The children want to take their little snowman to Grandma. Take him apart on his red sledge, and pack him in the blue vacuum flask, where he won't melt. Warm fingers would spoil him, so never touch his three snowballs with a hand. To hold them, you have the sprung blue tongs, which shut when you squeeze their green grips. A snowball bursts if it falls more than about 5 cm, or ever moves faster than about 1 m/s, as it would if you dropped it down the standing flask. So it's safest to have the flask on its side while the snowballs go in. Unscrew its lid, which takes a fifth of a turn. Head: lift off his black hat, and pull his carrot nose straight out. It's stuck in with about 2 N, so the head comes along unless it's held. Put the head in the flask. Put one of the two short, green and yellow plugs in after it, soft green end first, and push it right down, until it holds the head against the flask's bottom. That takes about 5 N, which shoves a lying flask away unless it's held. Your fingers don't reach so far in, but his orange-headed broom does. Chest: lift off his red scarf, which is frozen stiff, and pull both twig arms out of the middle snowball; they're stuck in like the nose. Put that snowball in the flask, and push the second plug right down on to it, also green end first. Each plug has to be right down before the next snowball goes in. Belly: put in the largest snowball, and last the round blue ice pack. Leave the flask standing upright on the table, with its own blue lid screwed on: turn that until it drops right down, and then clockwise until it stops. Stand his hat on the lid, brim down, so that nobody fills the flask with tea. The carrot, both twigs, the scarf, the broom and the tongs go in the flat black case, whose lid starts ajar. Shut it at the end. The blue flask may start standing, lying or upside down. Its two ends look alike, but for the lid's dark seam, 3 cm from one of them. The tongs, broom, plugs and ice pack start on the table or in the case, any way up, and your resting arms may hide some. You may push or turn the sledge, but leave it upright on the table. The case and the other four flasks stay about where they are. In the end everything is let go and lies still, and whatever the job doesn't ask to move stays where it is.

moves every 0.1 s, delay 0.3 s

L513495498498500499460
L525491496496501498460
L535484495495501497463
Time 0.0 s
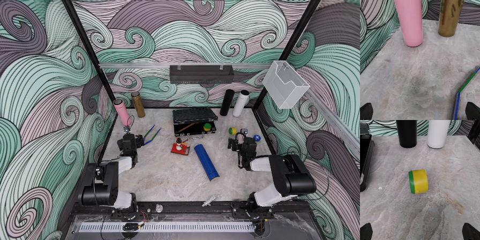C550 R594700380511549586599499488099 L423695376469546584595505532099

L536475496496499497484
L534475496495497497491
L532479493493496497500
L531483490491495497500
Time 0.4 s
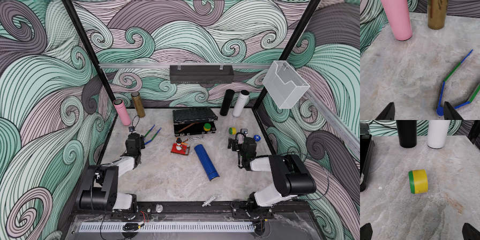C550 R594700380511549586599499488099 L434693375475551582596505526045

L530484489491494497500
L531483488492494497500
L531485488492494497500
L531488488491495498500
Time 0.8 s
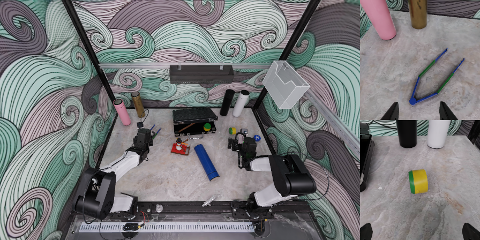C550 R594700380511549586599499488099 L447687374478557579597503524044

L531491489490495498500
L531492488490495498500
L531491488491495498500
L531491488491495499500
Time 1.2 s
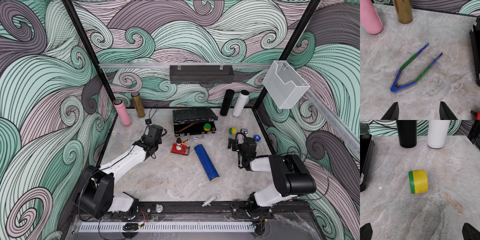C550 R594700380511549586599499488099 L461682372482564575597501523044

L532491489491495499500
L532491489491495499500
L532491489491496499500
L531491488491496499500
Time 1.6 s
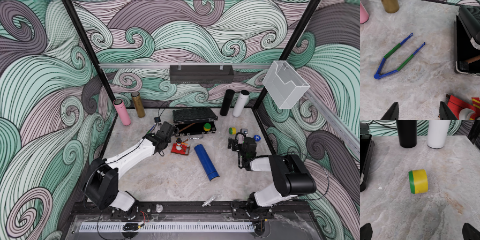C550 R594700380511549586599499488099 L475679370485571569597499523044

L530492488491496500500
L519495490493497500500
L516500490493497500500
L513503490493497500500
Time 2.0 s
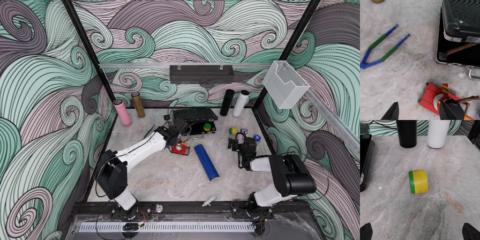C550 R594700380511549586599499488099 L488676368486576564597498523044

L517502492494498500500
L517501493495499500500
L509500494496499500500
L505502496497498500500
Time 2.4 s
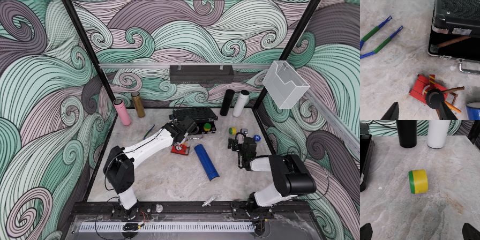C550 R594700380511549586599499488099 L494676366486579559597498525044

L503504496
L505506497
L506506497498500500500
L506506498
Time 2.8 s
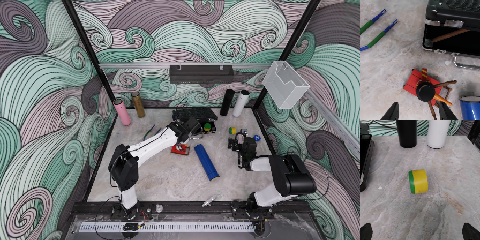C550 R594700380511549586599499488099 L497677365487581557597498525044

L506507499
L505506499
L504504499
L503503499
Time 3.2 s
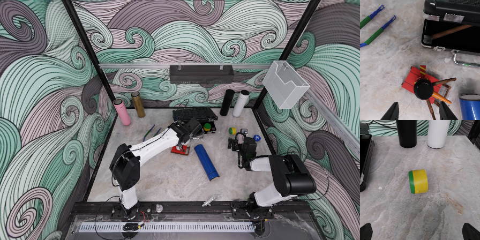C550 R594700380511549586599499488099 L498678365487582556597498525044

L502502499
L501502499
L501502500
hold
hold
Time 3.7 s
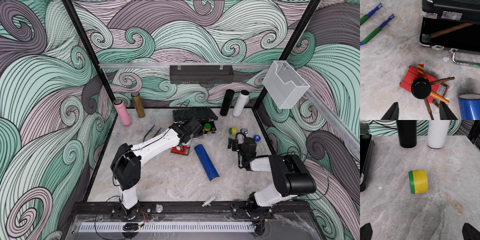C550 R594700380511549586599499488099 L499679365487582556597498525044

hold
L500497500
L500497500
L499498500
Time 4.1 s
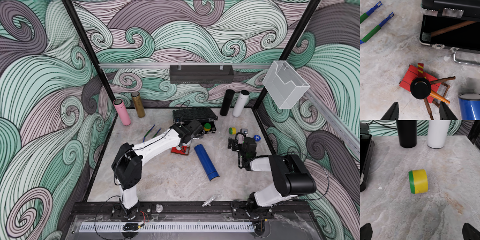C550 R594700380511549586599499488099 L499680365487582555597498525044

hold
hold
hold
L498507505
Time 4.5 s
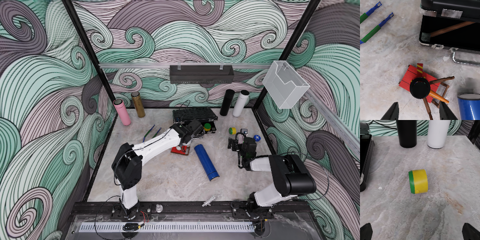C550 R594700380511549586599499488099 L500680364487582555597498525044

L497514508500499500500
L497515509
L497520509
L496521508
L497520508
L498518507
L498515506
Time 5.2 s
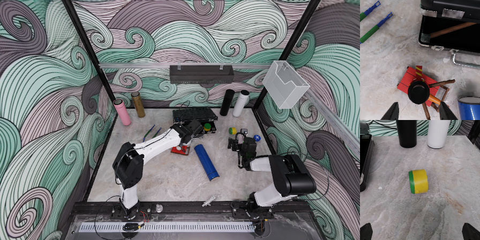C550 R594700380511549586599499488099 L499683366487582556596498526044

L498515505
L497515505
L497517505
L496516505
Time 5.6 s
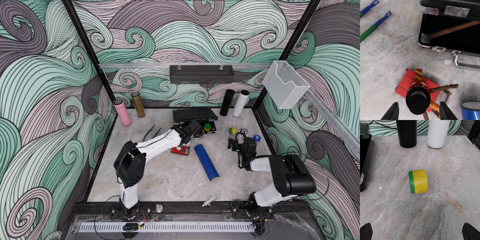C550 R594700380511549586599499488099 L499685368487582556596497526044

L497514503
L498511502
L498510502
L497510501
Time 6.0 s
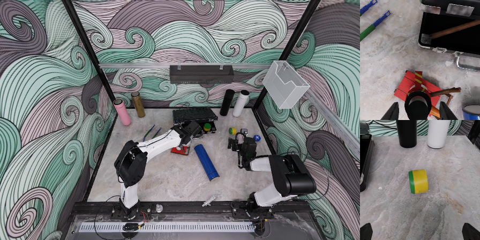C550 R594700380511549586599499488099 L499688369486582556596498527044

L497510501
L498508500
L500504500
L500501500
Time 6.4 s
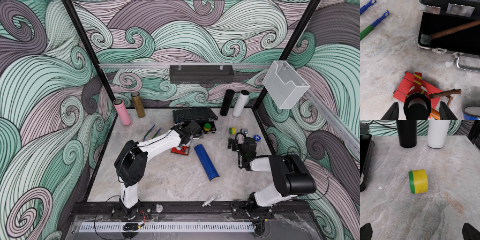C550 R594700380511549586599499488099 L499689369487582556596498526044

hold
hold
hold
hold
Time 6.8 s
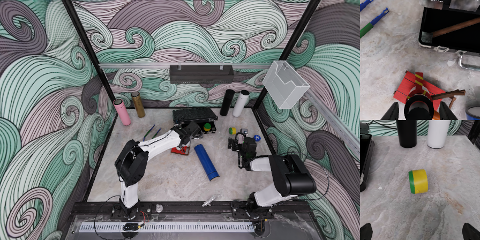C550 R594700380511549586599499488099 L499690369487582555597498526044

hold
R492493497495499499487 L500499500500499500471
R484487494490497499487 L500499500500499500471
R476476492485496498493 L500499500500499500484
R472469492483495498500 L500499500500499500494
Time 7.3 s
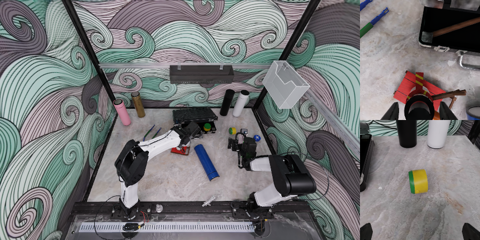C550 R594701379511551585599499488093 L499690369487582555597498526031

R471478485477496497500 L500499500500499500494
R472490478471497496500 L500499500500499500494
R473499473468497495500 L500499500500500500504
R474500471468497495500
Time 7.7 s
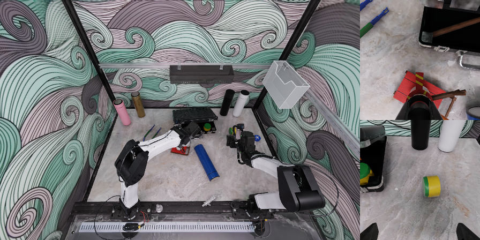C550 R584689380506558581600497496086 L499690369487582555597498526022

R476505471469497495500 L498484498
R478511472470498494500 L496470497
R484512475475499495500 L497465497
R483509475475498495500 L486465498504494499500
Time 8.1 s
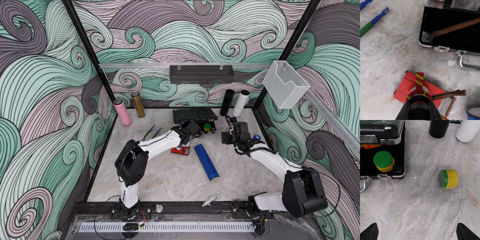C550 R573684376503576564600493504086 L498690369486583555597499526022

R479505476475498495500 L475468497505488500500
R473502477474496495500 L462480495505484501500
R471503475473495496500 L456489494504483501500
R482504476478497496500 L464494494504487501500
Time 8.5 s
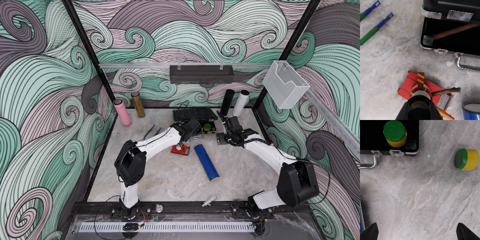C550 R566687372505589545599490509086 L496684368484583554596500529022

R482506475478497496500 L467502495503488500500
R479506473476497496500 L471505498503488498500
R471509475474495496500 L467511498503487498500
R469513473472495496500 L465513497502487498500
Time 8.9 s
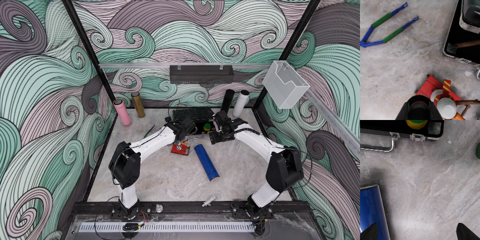C550 R558687369506596527598489516086 L486683367475582551590501543022

R472519470471495495500 L464513496503486498500
R473521469471495495500 L464512496504486498500
R476522469472496495500 L464511497505485498500
R477521470473496495500 L464511497506485498500
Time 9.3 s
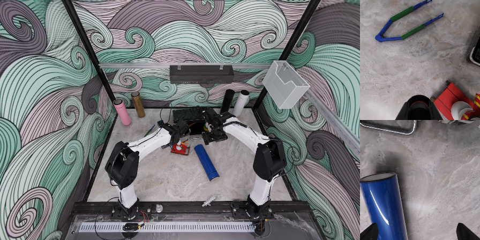C550 R547691366508600506597491524086 L475690365468584544583503555022

R482516473477497496500 L464511498506485498500
R487511476480497496500 L464513498506485499500
R495504479486498497500 L465515499506485499500
R499498482490499497500 L467517499506486500500
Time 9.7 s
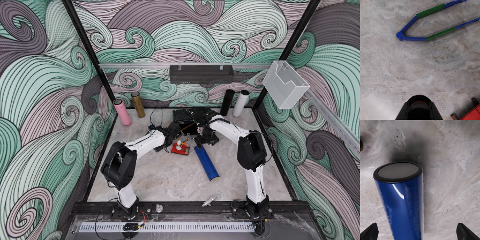C550 R538700362511598485595494531086 L463697363462584538574503568022

R502496484492499497500 L468519499506487500500
R502496486494499497500 L471519500506488500500
R502497488494499498500 L478514501505491501500
R502497488495499498500 L485514502505494501500
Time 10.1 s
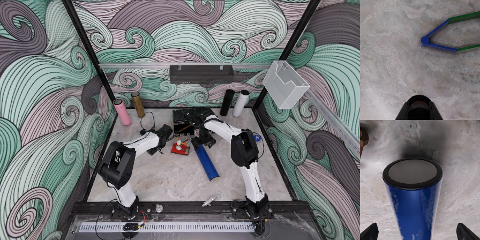C550 R536702360512597477595496532086 L453704361457584532562502578022

R501498490495499498500 L489515502504495501500
R501498493497499498500 L489517500502496502500
R501499496 L489516500502496502500
R502501498 L491511500502498502500
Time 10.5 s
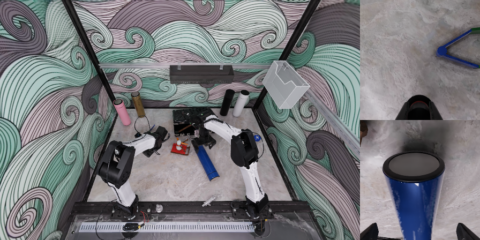C550 R536701358513596475595496532086 L447709361455584531556499583022

L493509499502499502500
L495509500502499502500
L495510499
L495511499
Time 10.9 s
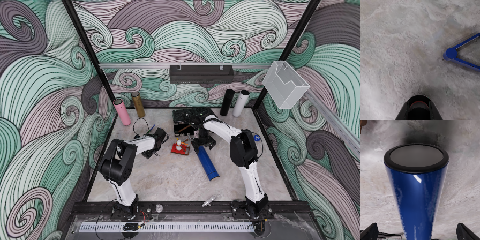C550 R536701357514595473594495533086 L446713361454584530553499585022

L495511498
L495507499
L495505498
L495502498
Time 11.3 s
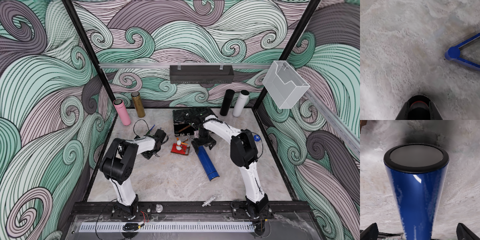C550 R536701357514595473594495533086 L446715361454584530553498585022

L495502498
L495502497
L494502497
L495501497
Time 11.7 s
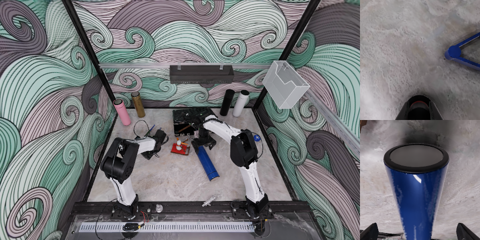C550 R536701357514595473594495533086 L446716362455584531553498585022

L497500499
hold
hold
hold
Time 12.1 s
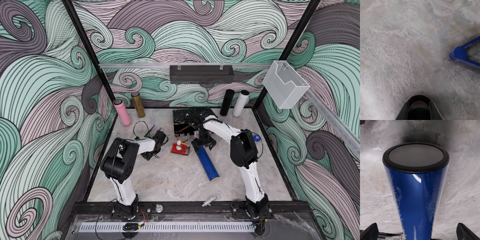C550 R536701357514595473594495533086 L445717361453583530552499585022

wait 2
R500510498499500500500
R501519497
R501518497498500500500
R499518499
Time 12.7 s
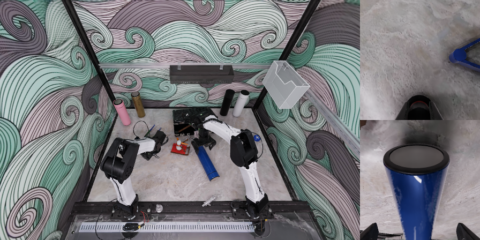C550 R536702357514595473594495533086 L444717361452582531552499585022

R497515501
R498515500
R498513500
R497508501
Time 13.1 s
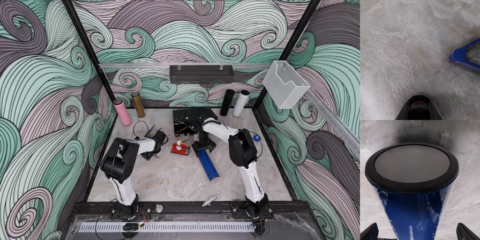C550 R538708355516594471594494533086 L444717361452582531552499585022

R497507501
R497507501
R498508499
R498509499
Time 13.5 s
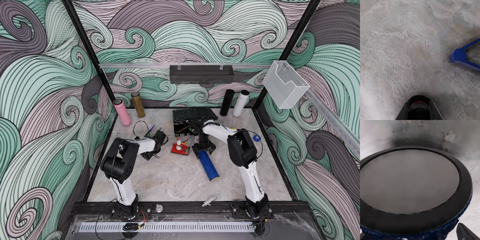C550 R538712355516594471594495533086 L444717361452582531552499585022

R497507499
R497505500
R497502500
R497500500
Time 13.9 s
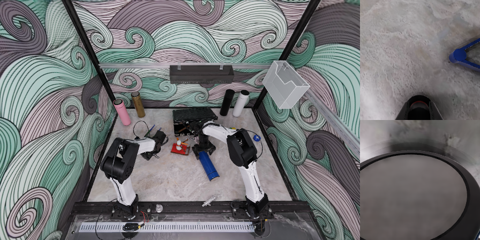C550 R538714355516595471594495533086 L444717361452582531552499585022

R498500499
R498500499
R498500499
R498500499
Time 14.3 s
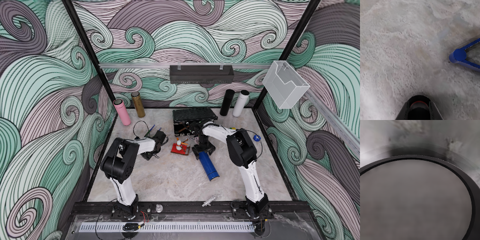C550 R538715355515595472594495533086 L444717361452582531552499585022

hold
hold
R499499500500501500463
R499500499500500500463
R500500500500500500481
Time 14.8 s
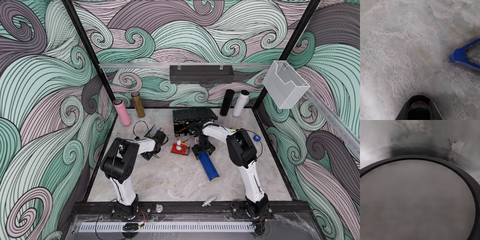C550 R538715355514595471594496533086 L444717361452582531552499585022

R500500500500500499485
R500500500500500499485
R500500500500500499485
R505478501500502499490
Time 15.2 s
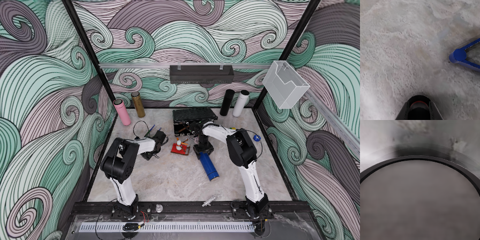C550 R537715355514595471594496533065 L444717361452582531552499585022

R510457502500504500490
R513457497499510500490
R517462490497515499490
R517473487498519501490
R513480488499521503490
R511483487499522503490
R508484489500522504490
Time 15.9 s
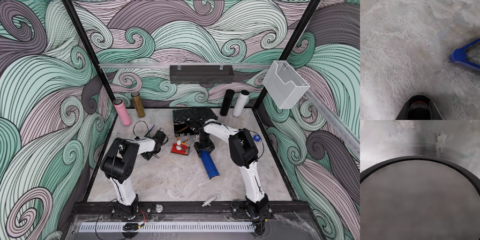C550 R540709355513594469597495525065 L444717361452582531552499585022

R509482490501523504490
R510479490501524504490
R511477492501526505490
R511477492501526505490
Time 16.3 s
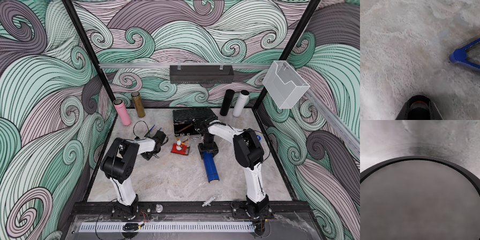C550 R544710350507593464600494506065 L444717361452582531552499585022

R511478491501526505490
R510479491501526505490
R509480491501526505490
R509480491501526505490
